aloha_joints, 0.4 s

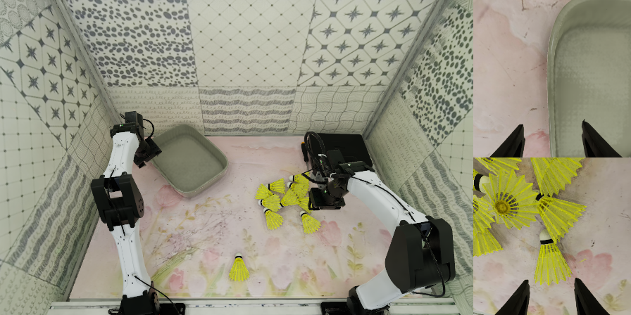R joints 10 91 71 -61 -8 5, 306 -229 107, 11 16 -98, 10 -98 -14, 45. L joints 10 133 128 -65 2 -32, 528 394 104, 33 2 -94, 63 -75 20, 56. Camera -104 49 878, 64 0 -77, -1 -100 0
[0.172, 2.325, 2.239, -1.129, 0.037, -0.561, 0.61, 0.170, 1.589, 1.242, -1.066, -0.143, 0.087, 0.49]

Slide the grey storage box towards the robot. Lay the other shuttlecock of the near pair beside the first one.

[0.174, 2.330, 2.239, -1.138, 0.037, -0.564, 0.60, 0.167, 1.608, 1.237, -1.056, -0.167, 0.076, 0.49]
